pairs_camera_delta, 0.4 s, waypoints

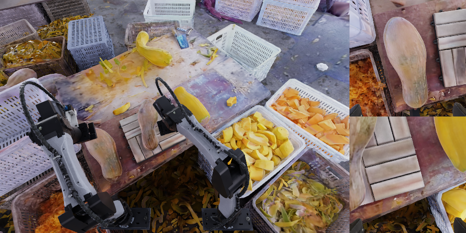R -3 46 853, 1 16 99, 96 -26 3, 93. L -366 81 725, -11 18 98, 94 -30 16, 93. Camera 927, -3 -56 -83

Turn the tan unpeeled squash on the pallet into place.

R: position x=-141 y=+16 z=+60 rotation rx=+1.2 ry=+4.5 rz=+0.3 | L: position x=+0 y=-1 z=-1 rotation rx=+0.2 ry=-0.1 rz=+0.1
